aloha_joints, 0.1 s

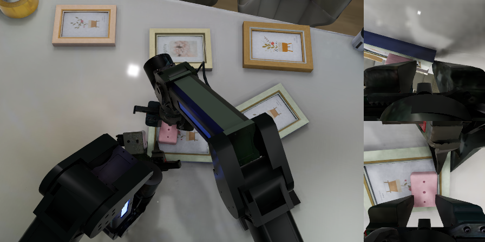R joints 26 159 121 -48 -1 33, 443 -9 33, 2 6 -100, 8 99 6, 36. L joints -40 156 54 67 -23 -35, 395 33 16, 82 -14 -55, -2 96 -27, 24. Camera 153 -13 846, 35 -3 -94, 2 -100 4
[-0.702, 2.725, 0.943, 1.175, -0.405, -0.604, 0.29, 0.448, 2.781, 2.115, -0.846, -0.026, 0.569, 0.43]

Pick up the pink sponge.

[-0.702, 2.725, 0.943, 1.175, -0.405, -0.604, 0.00, 0.459, 2.791, 2.122, -0.858, -0.054, 0.581, 0.28]
